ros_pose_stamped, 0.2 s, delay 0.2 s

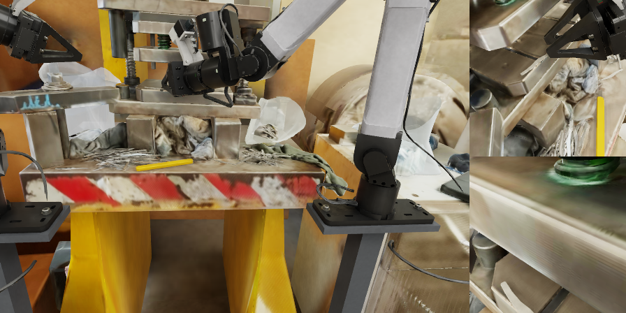R 282 55 171, 76 60 -26, 62 -79 0, 27. L 175 221 232, 55 -74 -38, -83 -53 -17, 28. Camera -417 6 274, 92 -14 -37, -13 -99 6
right_pose: {position: {x: 0.2825, y: 0.0548, z: 0.1711}, orientation: {x: -0.750, y: -0.257, z: -0.576, w: 0.200}}
right_gripper: {position: 0.0266}
left_pose: {position: {x: 0.1753, y: 0.2215, z: 0.2319}, orientation: {x: 0.705, y: -0.439, z: 0.519, w: 0.205}}
left_gripper: {position: 0.0283}

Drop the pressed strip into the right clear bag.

right_pose: {position: {x: 0.2858, y: 0.0470, z: 0.1497}, orientation: {x: -0.763, y: -0.260, z: -0.563, w: 0.182}}
right_gripper: {position: 0.0268}
left_pose: {position: {x: 0.1753, y: 0.2215, z: 0.2319}, orientation: {x: 0.704, y: -0.439, z: 0.518, w: 0.207}}
left_gripper: {position: 0.0291}
